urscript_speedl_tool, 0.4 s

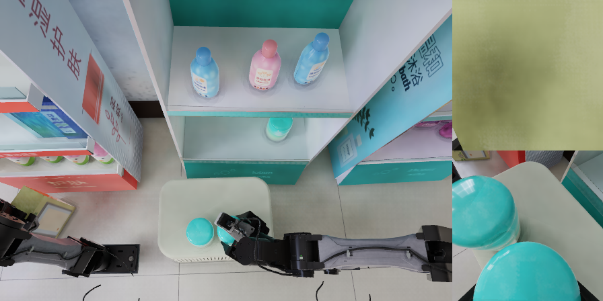R 40 849 77, -57 74 36, 52 -2 86, 74. L -586 950 116, 1 100 -1, -92 1 40, 91. Camera 955, 3 94 34, 100 -3 0

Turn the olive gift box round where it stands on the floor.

speedl(in_tool([-0.001, 0.000, 0.004, 0.00, 0.00, -0.01]), a=5) # right
rq_move(94) # right
speedl(in_tool([0.000, 0.000, 0.000, 0.00, 0.00, 0.00]), a=5) # left
rq_move(1) # left
